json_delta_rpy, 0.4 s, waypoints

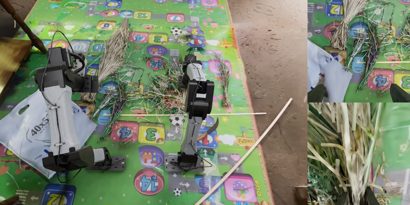R 446 -233 45, 12 -2 -99, -14 -99 0, 25. L 277 247 319, 47 1 -88, 0 -100 -1, 92. Camera -117 -45 915, 47 0 -88, 1 -100 0

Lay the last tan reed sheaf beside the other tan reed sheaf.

{"right": {"position": {"x": 5.7, "y": -4.3, "z": 38.0}, "grip": 0.00}, "left": {"position": {"x": 0.1, "y": 0.0, "z": 0.3}, "rotation": {"roll": 0.0, "pitch": -0.1, "yaw": 0.0}}}
